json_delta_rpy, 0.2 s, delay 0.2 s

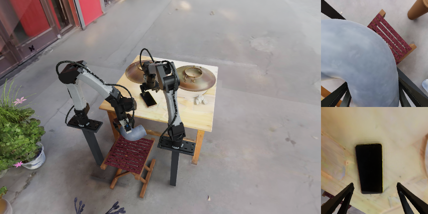R 336 -31 545, 18 15 -97, 62 -78 -1, 92. L 19 22 488, -19 -21 -96, -68 73 -3, 79. Camera -657 -395 1408, 70 20 -69, 27 -96 -1

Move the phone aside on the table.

{"right": {"position": {"x": 0.2, "y": 0.5, "z": -8.8}, "rotation": {"roll": -0.1, "pitch": 0.3, "yaw": 0.2}, "grip": 1.00}, "left": {"grip": 0.41}}
